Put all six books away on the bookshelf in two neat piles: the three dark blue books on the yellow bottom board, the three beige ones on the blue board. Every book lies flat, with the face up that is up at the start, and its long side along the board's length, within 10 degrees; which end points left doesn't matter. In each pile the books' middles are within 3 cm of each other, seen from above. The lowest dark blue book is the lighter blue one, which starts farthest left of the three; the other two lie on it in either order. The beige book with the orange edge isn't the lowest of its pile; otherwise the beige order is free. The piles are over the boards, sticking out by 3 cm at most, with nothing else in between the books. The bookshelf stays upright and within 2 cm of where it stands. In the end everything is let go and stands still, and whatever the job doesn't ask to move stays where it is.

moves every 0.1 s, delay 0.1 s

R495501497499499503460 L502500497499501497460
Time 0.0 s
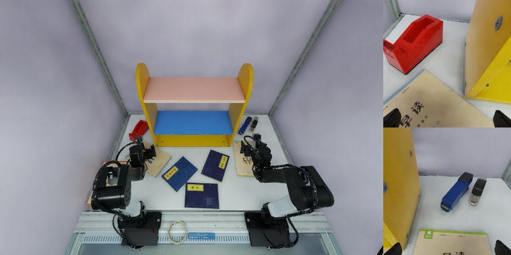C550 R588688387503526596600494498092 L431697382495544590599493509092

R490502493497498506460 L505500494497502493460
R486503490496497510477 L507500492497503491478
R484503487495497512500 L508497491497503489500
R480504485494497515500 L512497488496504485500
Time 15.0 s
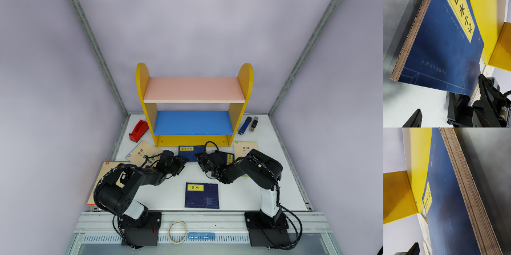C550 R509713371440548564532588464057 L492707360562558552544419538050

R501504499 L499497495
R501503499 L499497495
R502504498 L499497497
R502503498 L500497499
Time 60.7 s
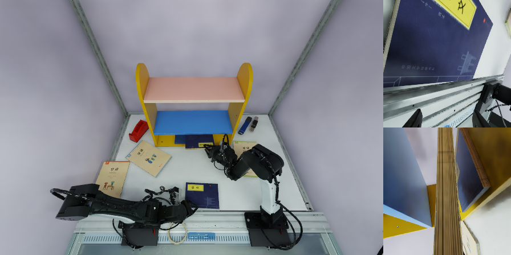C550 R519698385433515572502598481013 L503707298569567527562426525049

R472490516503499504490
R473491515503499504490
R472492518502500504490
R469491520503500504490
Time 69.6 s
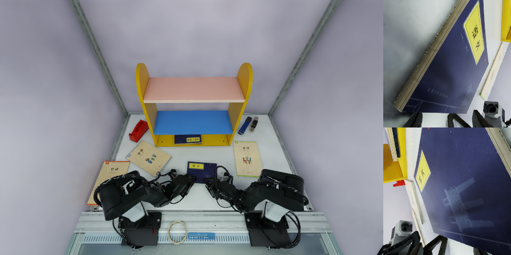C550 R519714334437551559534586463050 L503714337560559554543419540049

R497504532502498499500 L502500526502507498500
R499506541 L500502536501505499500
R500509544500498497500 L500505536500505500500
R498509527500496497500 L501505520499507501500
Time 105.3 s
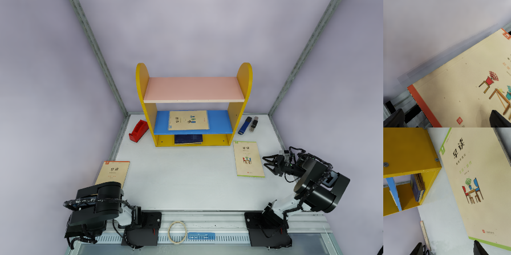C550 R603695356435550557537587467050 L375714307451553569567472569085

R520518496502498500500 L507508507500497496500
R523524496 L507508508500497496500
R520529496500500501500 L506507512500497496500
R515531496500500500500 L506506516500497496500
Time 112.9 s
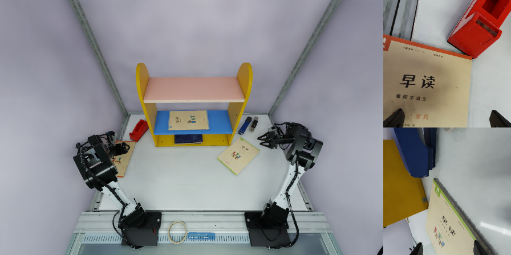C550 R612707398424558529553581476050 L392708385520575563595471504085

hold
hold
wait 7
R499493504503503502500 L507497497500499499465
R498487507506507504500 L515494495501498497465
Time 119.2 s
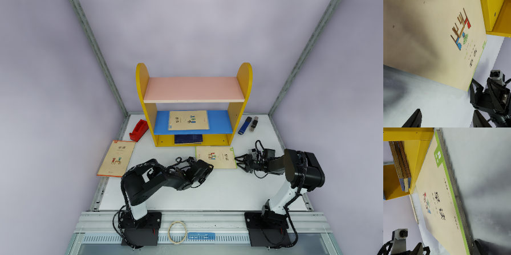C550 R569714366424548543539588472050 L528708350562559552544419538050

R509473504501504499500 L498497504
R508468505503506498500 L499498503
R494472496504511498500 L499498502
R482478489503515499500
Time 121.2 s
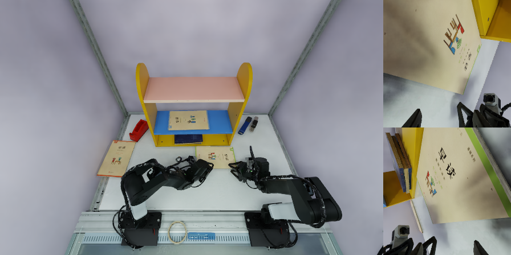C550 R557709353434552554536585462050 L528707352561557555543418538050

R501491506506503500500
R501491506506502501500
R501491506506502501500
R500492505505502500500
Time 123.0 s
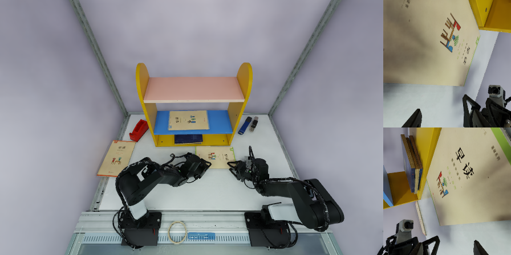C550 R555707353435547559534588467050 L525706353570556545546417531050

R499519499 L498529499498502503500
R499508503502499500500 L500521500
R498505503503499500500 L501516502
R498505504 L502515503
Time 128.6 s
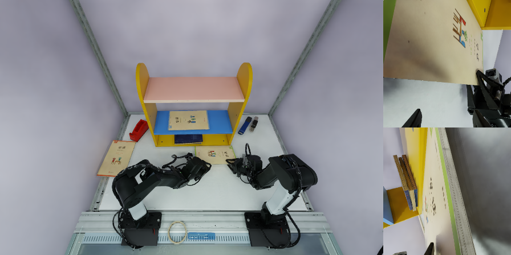C550 R555711365437544564523590462022 L523705351564559550555420524050

R502488489498501519483 L466502495514505523500
R504502485494501515492 L461502495515506525500
R503499483495501511493 L454504495514506526500
R502496481497500507493 L450505495513506526500
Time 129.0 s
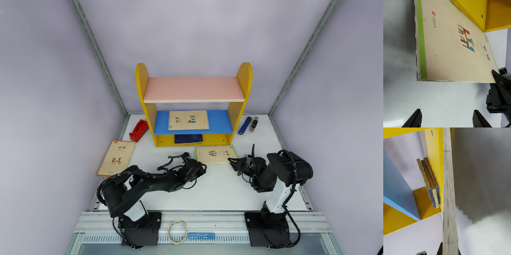C550 R556707365433531567505593463007 L515702349556561556568427510050

R500494483498499503494 L459507497510505522500
R499490485499499503494 L457508498508505522500
R497487486501499503494 L454508498508506523500
R497486487502499503494 L456508497507505521500
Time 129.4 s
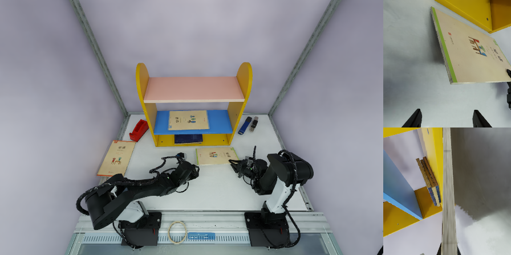C550 R557706363433530568503592461007 L504701347549563560580440499050

R495485485501499503494 L455508495506507521500
R494483483500500503494 L454510493505508522500
R493483482 L454511492504508521500
R489480484500501502494 L455511490503509521500
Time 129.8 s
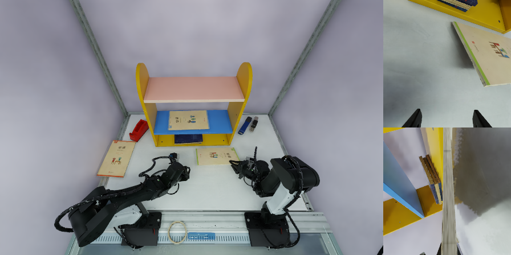C550 R557703360433529568502593462007 L490700346542564564588453490050

R487478488500502502494 L455512489503511521500
R486476489 L456512489502511520500
R486472493501503502494 L459512488501512519500
R485471496501503502494 L463512488500513518500
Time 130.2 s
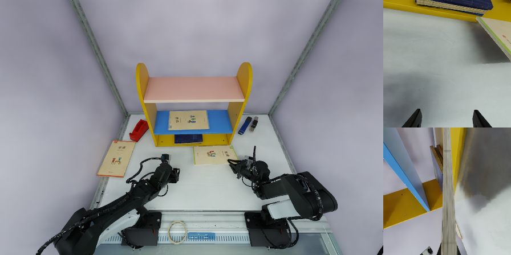C550 R552695357433526569502594466007 L476699345535565568593467483050

R482465499503503502494 L464512488500513517500
R487469501504503503494 L473512488499512514500
R487467500504503503494 L475511488499513514500
R486466499505503503494 L475509489500514513500
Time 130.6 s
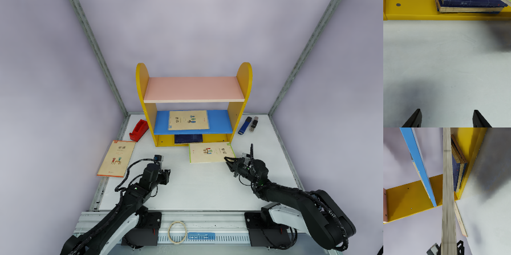C550 R545686356433524570503595470007 L464699344530565570595481477050

R482457498507502504494 L470507491502513513500
R485458499508502505494 L479507491501513511500
R486456499508502505494 L481506492502514511500
R485456498507502505494 L478505494502514511500
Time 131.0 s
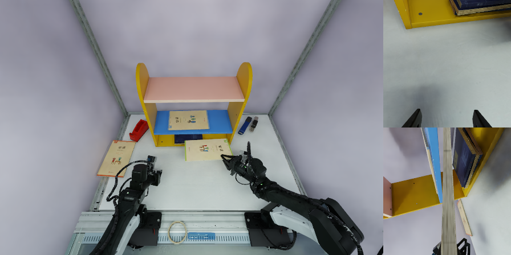C550 R539677355433521571503597475007 L453698344525564573596493473050

R481450497509501506494 L471502496505512512500
R485453497509501507494 L481501496504513510500
R484453503509501507494 L483498498505514510500
R482454508509501507494 L479497500505513511500
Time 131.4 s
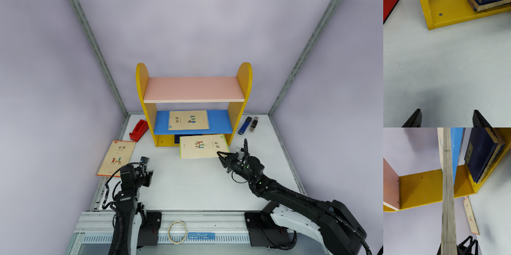C550 R533668354432517571503598480007 L441698344518563575596506472050

R476450511510499508494 L470495502506510513500
R480455509510499508494 L479491504507511511500
R484465518509498507494 L477487507509512512500
R487472527508499507494 L472485508509511514500
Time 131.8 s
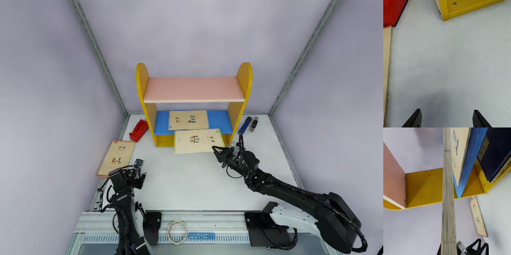C550 R526660358431514571502599483007 L431701342513565575594516470050

R485475535508498507494 L463486508509509515500
R489473528509497508494 L472486508508509513500
R489470527510497508494 L470487508508509514500
R488469529510496508494 L467489507508509515500
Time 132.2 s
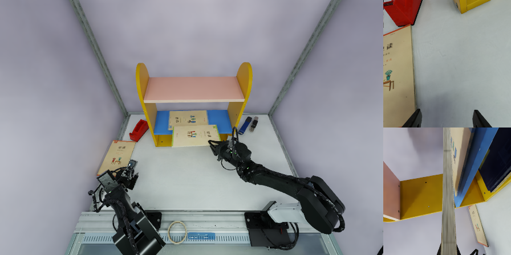C550 R523663369433516572503598481007 L420701342507564576591527469050

R486472535509497508494 L459490505508507516500
R489474528509497507494 L468490506507508514500
R489477526508497507494 L468491506507508515500
R488476528508497507494 L464490506507508516500
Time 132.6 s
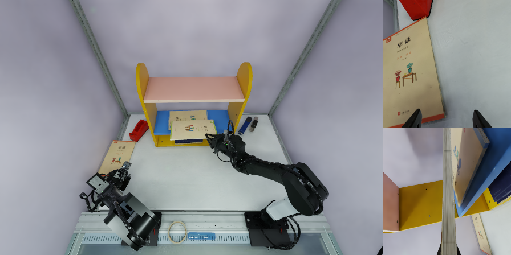C550 R519664380433516572503598481007 L408702342500564577587539468050

R487476535508498506494 L457493504506506516500
R490476529508498506494 L465493504505506514500
R491478529507498506494 L468494504505507514500
R490481531507498506494 L468495504505507514500
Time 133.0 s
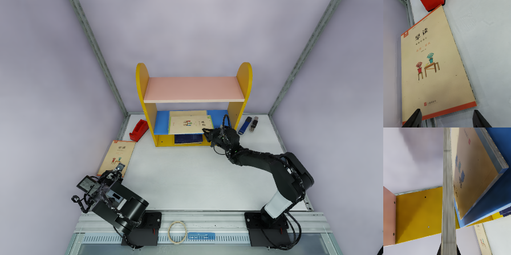C550 R516666391433516572503598480007 L396703341492562578580551467050

R490483531507498506494 L469497503505506512500
R493487530506498505494 L469498503504505513500
R495489528506498505494 L469498502504506514500
R496490525505498504494 L469499502504505515500
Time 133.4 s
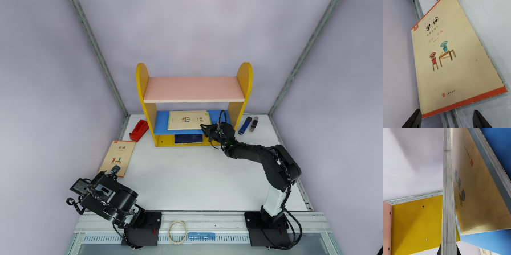C550 R514669402433517573502598480007 L387705340486561578572560466050

R497494520503498503494 L470499501504505515500
R499494508499497495494 L474499502503505514500
R500497499494497488494 L475499502503505514500
R500504494490497483524 L477499502503505513500
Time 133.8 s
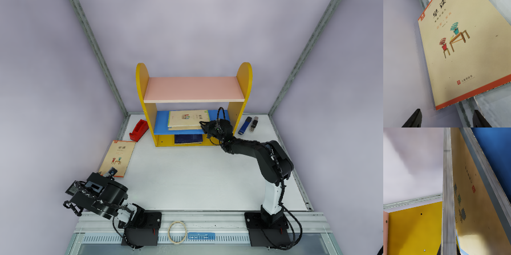C550 R513670409433518572504598480007 L378707340479558578563570465050

R502514489486497479524 L479500501502504513500
R500523488484497477518 L482502500501504512500
R499521490485498478500 L483503500501503512500
R501508483492498486500 L485507499501503510500
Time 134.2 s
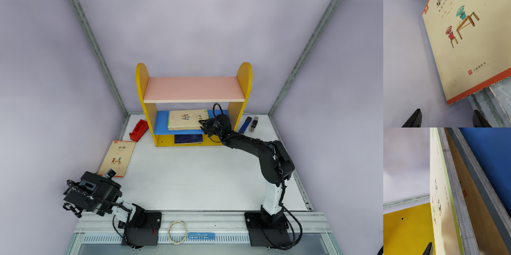C550 R512673409437537568522593469030 L373708339474555579552577464050

R504504475496499493500 L487510499501502509500
R510505463497499497500 L491517500500502505500
R514499456 L495522501500501502500
R515498457498499499520 L498525501500501499500
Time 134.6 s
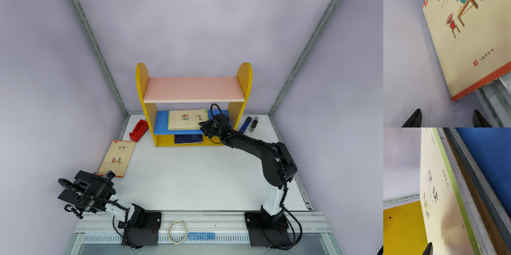C550 R513674404439545566529590467030 L369711340470553579545581463050

R514497464498499499520 L501525501500501497500
R515492463500498501530 L503523501500501496500
R515490458501497503521 L504522501500502495500
R518489452503494506511 L504518501500501496500
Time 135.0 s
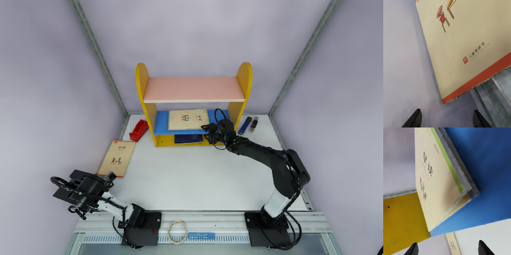C550 R518674393439546565531589466064 L368716340468552579543582463050

R517485453506491509500 L503514502500502497500
R515485458507490510500 L502510502501502497500
R514486458506490510500 L503509501500501497500
R515488457505490509500 L503509501500501496500
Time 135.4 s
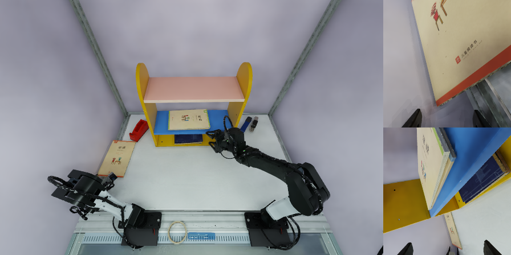C550 R524671379433540563527592471070 L368718340468552579543583463050

R515489453504490509500 L504509501500501495500
R511491463503492507500 L504509501500501495500
R511493462503492507500 L504508501500501496500
R512496459501492507500 L503505501500501496500
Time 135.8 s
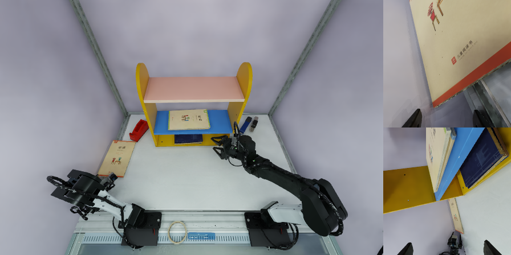C550 R528668368426532560522595477070 L368719340469552579543582463050

R515499454500492506500 L503505501500501496500
R511498462500493506500 L503505500500501496500
R508500466499493506500 L503504500500501496500
R507506470496493505500 L503504500500501496500
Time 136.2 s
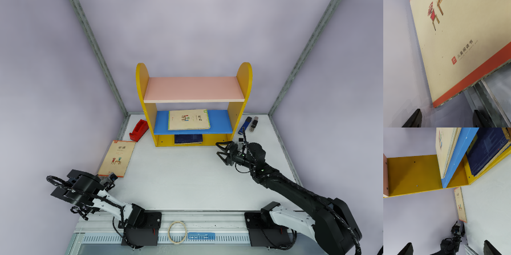C550 R532664357421524557518597484070 L368719340468551580542583463050

R507507471496494504500 L502504500500501496500
R506504474497494504500 L502504500500500497500
R505507476496495504500 L502504500500500497500
R505511479495495503500 L501504500499500497500
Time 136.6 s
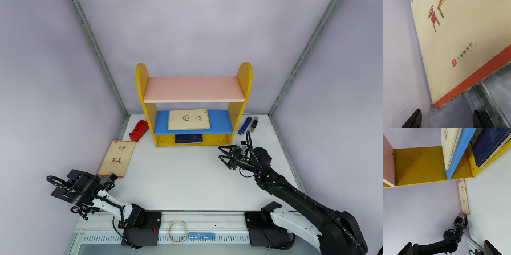C550 R534662351418519554514598487070 L369719340469551580542583463050

R504512481494496502500 L501504499499500497500
R504510483494496502500 L501504499499500497500
R504510483495496502500 L501504499499500497500
R504511483495496502500 L501504499499500497500
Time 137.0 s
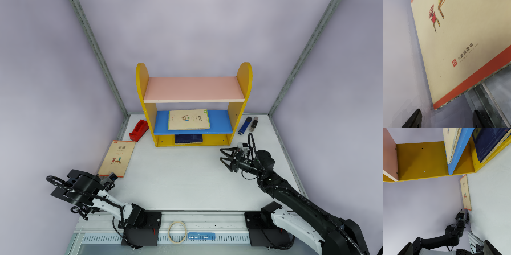C550 R535661348416517552512598488070 L369719341469551580542583464050

R503513485494497501500 L501504499499500497500
R502513488494497501500 L501504499499500497500
R502513491494498501500 L502504500499500497500
R501514492494498500500 L502504500499500497500
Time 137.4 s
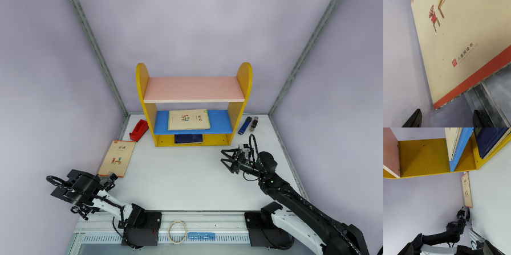C550 R536661346415516551511599488070 L369719341469551580542583464050

R501513492495498500500 L502504500499500497500
R501512492495498500500 L501504499499500497500
R501510494496498500500 L501504499499500497500
R501506496497499501500 L501504499499500497500
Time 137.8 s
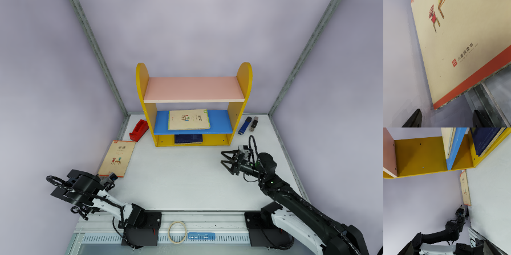C550 R536663344415517550512598485070 L369719341469551580542583464050

R500503498 L502504500499500497500
L502504500499500497500
L501504499499500497500
R500498500 L501504499499500497500
